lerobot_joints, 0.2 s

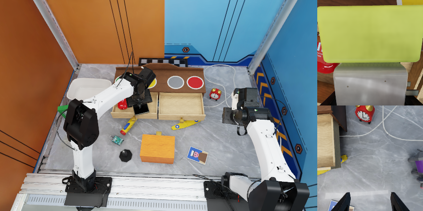R joints -3 66 57 -52 0 2, 281 -317 175, 48 -2 -88, -8 -100 -1, 57. L joints -34 113 97 -61 -14 -48, 382 106 125, 31 9 -95, 29 -96 0, 75. Camera -134 -26 905, 54 4 -84, 4 -100 -2
{"right_j1.pos": -3.2, "right_j2.pos": 66.0, "right_j3.pos": 57.1, "right_j4.pos": -52.1, "right_j5.pos": 0.2, "right_j6.pos": 1.9, "right_grip.pos": 60, "left_j1.pos": -33.6, "left_j2.pos": 113.0, "left_j3.pos": 97.4, "left_j4.pos": -61.2, "left_j5.pos": -14.0, "left_j6.pos": -48.3, "left_grip.pos": 79}

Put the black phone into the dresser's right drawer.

{"right_j1.pos": -3.2, "right_j2.pos": 66.0, "right_j3.pos": 57.1, "right_j4.pos": -52.1, "right_j5.pos": 0.2, "right_j6.pos": 1.9, "right_grip.pos": 60, "left_j1.pos": -33.6, "left_j2.pos": 115.0, "left_j3.pos": 105.1, "left_j4.pos": -68.5, "left_j5.pos": -13.6, "left_j6.pos": -48.5, "left_grip.pos": 36}
